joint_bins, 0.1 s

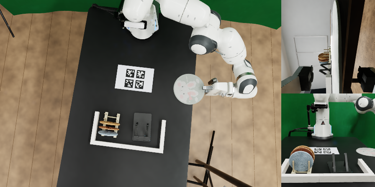R joints 70 89 -14 -48 -26 55 105, 329 366 1, 0 -100 0, 1 0 -100, 51. Camera 582 24 1242, -17 -1 -99, -5 100 0

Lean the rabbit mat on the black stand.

128 128 128 127 128 128 128 159
